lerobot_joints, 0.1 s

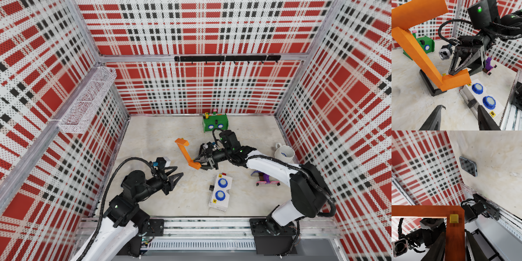R joints 37 90 59 -6 -55 79, 236 47 207, -13 92 -36, -32 -38 -87, 21. L joints -31 21 26 -19 20 -8, 173 131 248, 59 -77 -22, -74 -63 21, 45. Camera -122 51 885, 63 0 -77, 0 -100 0
{"right_j1.pos": 37.0, "right_j2.pos": 90.3, "right_j3.pos": 58.7, "right_j4.pos": -6.3, "right_j5.pos": -54.9, "right_j6.pos": 78.6, "right_grip.pos": 22, "left_j1.pos": -31.4, "left_j2.pos": 20.8, "left_j3.pos": 26.3, "left_j4.pos": -18.9, "left_j5.pos": 20.3, "left_j6.pos": -7.8, "left_grip.pos": 46}

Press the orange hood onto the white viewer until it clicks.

{"right_j1.pos": 39.1, "right_j2.pos": 88.9, "right_j3.pos": 57.1, "right_j4.pos": 2.4, "right_j5.pos": -59.2, "right_j6.pos": 85.2, "right_grip.pos": 8, "left_j1.pos": -33.5, "left_j2.pos": 16.0, "left_j3.pos": 24.5, "left_j4.pos": -11.9, "left_j5.pos": 4.2, "left_j6.pos": -24.7, "left_grip.pos": 46}
